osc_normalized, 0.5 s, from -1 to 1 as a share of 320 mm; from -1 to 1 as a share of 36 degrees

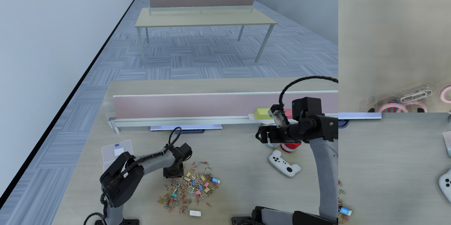R 272 -352 308, 48 0 -88, 0 -100 0, 93. L 223 48 19, 0 -2 -100, 2 -100 2, 38. Camera -70 63 839, 68 0 -73, -2 -100 -2

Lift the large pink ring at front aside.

[0.000, 0.000, 0.000, 0.000, 0.000, 0.000, -1.00, 0.001, -0.001, 0.002, 0.000, 0.003, 0.003, 0.55]
